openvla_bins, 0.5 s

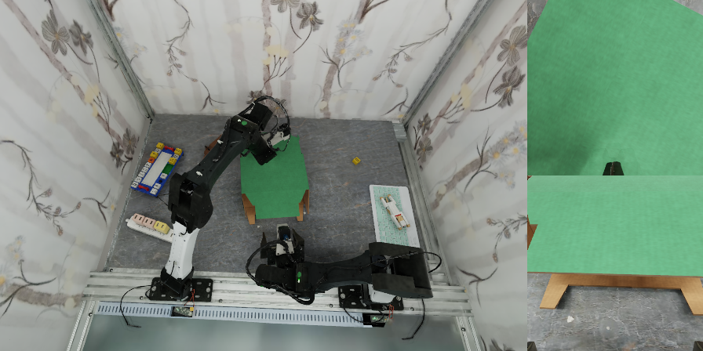R 50 195 908, -14 -61 78, 99 -10 10, 94. L 18 -66 977, 37 28 89, 50 74 -44, 0. Camera 974, 0 -50 -86

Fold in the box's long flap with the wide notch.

128 128 128 128 127 128 252 128 128 128 128 128 128 0
